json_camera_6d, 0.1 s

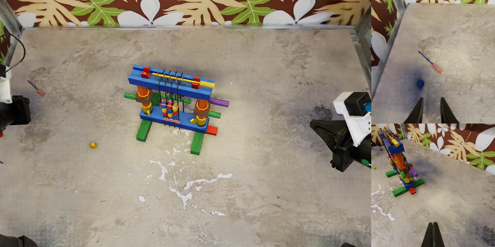R 268 5 601, -59 -41 69, 76 -58 31, 0. L -434 -57 778, -5 -36 93, 100 -5 3, 22. Camera 720, -1 -48 -88
{"right": {"position": [0.268, 0.005, 0.601], "rotation": [-0.277, -0.706, -0.652, 0.755, -0.579, 0.306], "gripper": 0.000}, "left": {"position": [-0.434, -0.057, 0.778], "rotation": [-0.038, -0.933, -0.359, 0.998, -0.054, 0.033], "gripper": 0.022}}

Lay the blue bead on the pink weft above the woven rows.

{"right": {"position": [0.268, 0.005, 0.601], "rotation": [-0.277, -0.706, -0.652, 0.755, -0.580, 0.307], "gripper": 0.000}, "left": {"position": [-0.449, -0.054, 0.784], "rotation": [-0.072, -0.942, -0.327, 0.992, -0.101, 0.071], "gripper": 0.022}}
